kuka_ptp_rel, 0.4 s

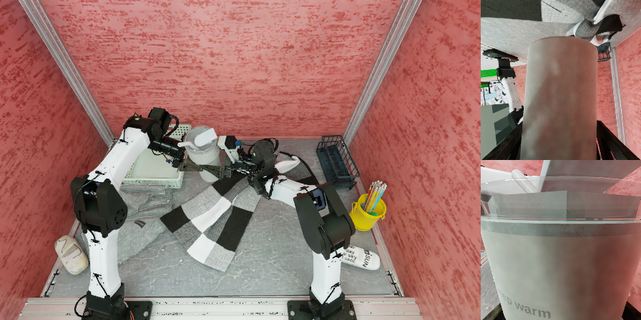R joints 26 110 70 52 -53 -2, 396 42 292, 17 98 12, 96 -19 19, 87. L joints -13 124 123 -75 64 -96, 403 55 261, -10 -90 -43, 97 -18 16, 81. Camera -130 -65 887, 64 0 -76, 0 -100 0

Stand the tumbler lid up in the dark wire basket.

R: PTP_REL {A1 -0.14, A2 -0.91, A3 1.25, A4 6.68, A5 0.39, A6 0.23}
R: GRIP(65.6)
L: PTP_REL {A1 0.00, A2 0.52, A3 -1.35, A4 -0.55, A5 -7.96, A6 -0.52}
L: GRIP(68.6)
